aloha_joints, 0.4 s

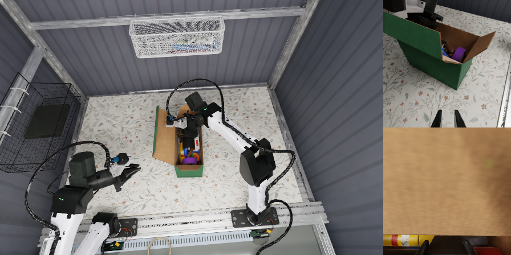R joints 30 112 99 -51 -28 -55, 367 -4 160, 10 60 -79, 99 -2 11, 34. L joints -9 40 51 -52 45 32, 173 155 256, 41 -78 -47, -89 -46 -1, 12. Camera -87 -37 962, 51 -2 -86, -7 -100 -1
[-0.164, 0.706, 0.883, -0.901, 0.787, 0.564, 0.13, 0.524, 1.949, 1.720, -0.889, -0.490, -0.954, 0.36]

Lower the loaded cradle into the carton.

[-0.164, 0.706, 0.883, -0.901, 0.787, 0.564, 0.12, 0.520, 1.974, 1.694, -0.942, -0.564, -0.991, 0.00]
